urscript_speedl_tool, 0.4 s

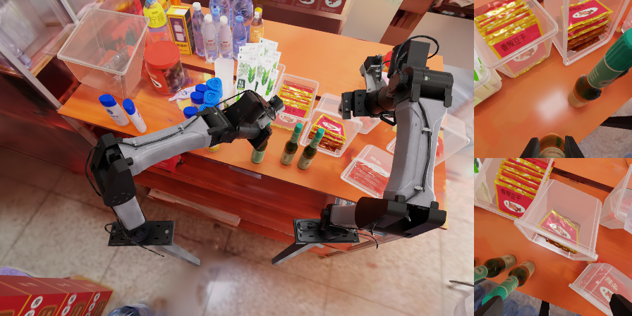R 336 553 436, -2 87 49, 100 0 4, 92. L 92 655 430, 57 71 41, 59 0 -81, 24. Camera 859, 0 89 45, 100 0 0

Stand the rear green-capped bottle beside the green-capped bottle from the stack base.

speedl(in_tool([0.000, 0.000, 0.000, 0.00, 0.00, 0.00]), a=5) # right
rq_move(0) # right
speedl(in_tool([-0.018, 0.013, 0.067, -0.05, 0.01, 0.04]), a=5) # left
rq_move(204) # left
